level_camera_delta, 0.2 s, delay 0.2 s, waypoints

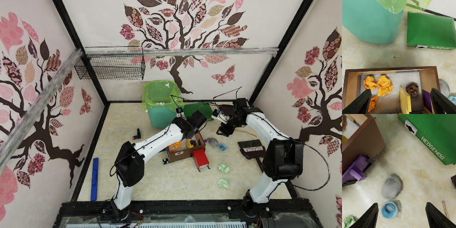R 282 752 519, -38 88 28, 55 -3 84, 68. L 57 704 486, -5 78 63, 97 -12 22, 86. Camera 889, -1 76 64, 100 1 0

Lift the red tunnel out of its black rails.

R502505482498493503499 L527510470489500502501
